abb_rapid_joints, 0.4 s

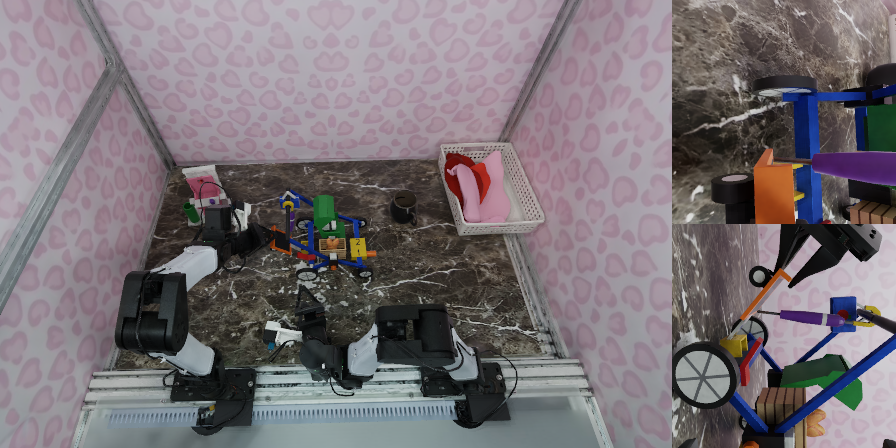R joints 87 119 45 66 72 -79, 177 84 118, 96 27 -6, 7 -3 100, 84. L joints -4 88 45 -2 35 -34, 369 181 108, 52 -62 -59, 3 -68 74, 16. Camera -178 11 986, 55 -1 -83, -2 -100 0
T_ROB_R: MoveAbsJ [86.9,119.3,44.5,65.9,71.7,-79.5], vmax, fine, tool0;
T_ROB_R: g_MoveTo 83.5;
T_ROB_L: MoveAbsJ [-4.0,88.4,44.5,-2.1,35.5,-34.1], vmax, fine, tool0;
T_ROB_L: g_MoveTo 16.0;

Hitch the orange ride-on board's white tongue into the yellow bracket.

T_ROB_R: g_MoveTo 83.7;
T_ROB_L: MoveAbsJ [-1.1,90.5,41.4,5.0,41.6,-35.8], vmax, fine, tool0;
T_ROB_L: g_MoveTo 0.0;
